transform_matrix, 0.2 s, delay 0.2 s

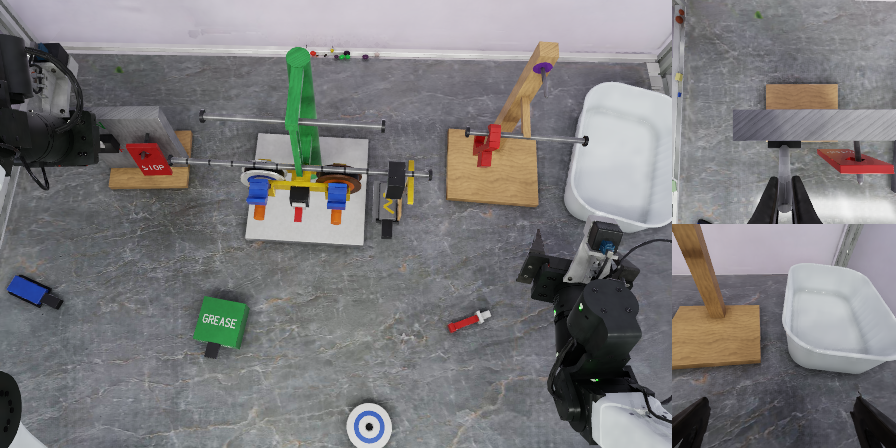R 374 -328 98, 90 -21 -38, -19 -98 8, 92. L 479 360 170, 44 1 -90, 4 -100 1, 9. Camera 142 2 817, 33 1 -94, 3 -100 0
right matrix: 0.390 -0.192 0.901 0.374 0.000 -0.978 -0.208 -0.328 0.921 0.081 -0.381 0.098; gripper: 0.092
left matrix: 0.898 0.044 0.438 0.479 0.044 -0.999 0.011 0.360 0.438 0.009 -0.899 0.170; gripper: 0.009

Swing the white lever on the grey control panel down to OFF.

left matrix: 0.762 0.048 0.646 0.488 0.041 -0.999 0.026 0.363 0.647 0.007 -0.763 0.200; gripper: 0.004
